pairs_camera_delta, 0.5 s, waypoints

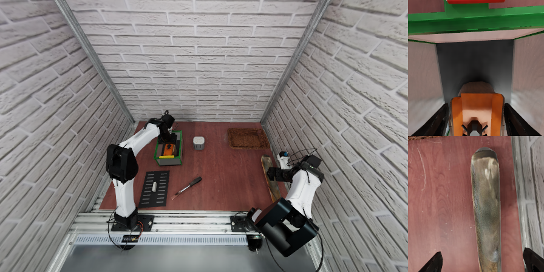R 406 212 693, 1 24 97, 100 6 -3, 94. L -238 46 867, -3 41 91, 100 1 3, 68. Camera 810, 1 -62 -78

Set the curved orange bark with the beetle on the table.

R: position x=+0 y=+0 z=+0 grip=-1 | L: position x=+1 y=+0 z=+0 rotation rx=+0.0 ry=+0.2 rz=-0.1 grip=-21
